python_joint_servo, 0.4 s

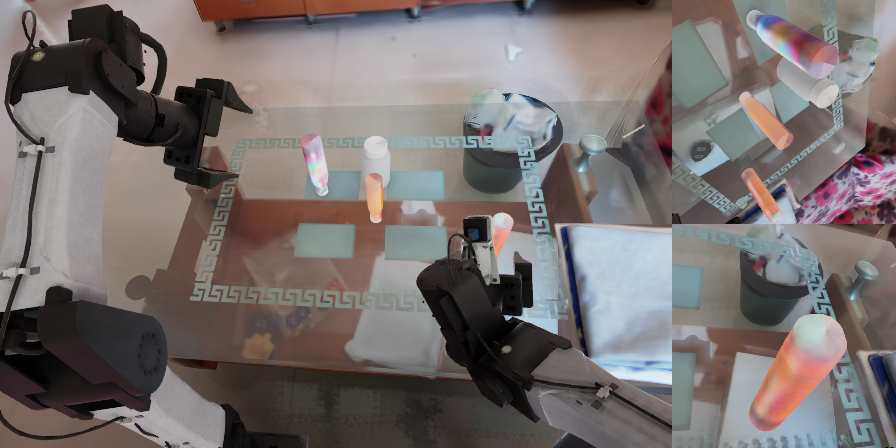R joints 41 66 27 -4 51 17, 290 -149 128, 86 -29 -43, -16 -94 30, 80. L joints 11 99 111 -78 31 -63, 388 217 291, 45 -44 -78, 78 -24 58, 91. Camera -2 -1 700, 52 13 -84, 8 -99 -11
right.servo_j([0.721, 1.153, 0.472, -0.075, 0.898, 0.295])
right.gripper.move(0.080)
left.servo_j([0.191, 1.724, 1.945, -1.359, 0.547, -1.106])
left.gripper.move(0.091)

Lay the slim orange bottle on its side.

right.servo_j([0.782, 1.274, 0.356, 0.220, 1.052, 0.459])
right.gripper.move(0.075)
left.servo_j([0.198, 1.697, 1.892, -1.332, 0.514, -1.065])
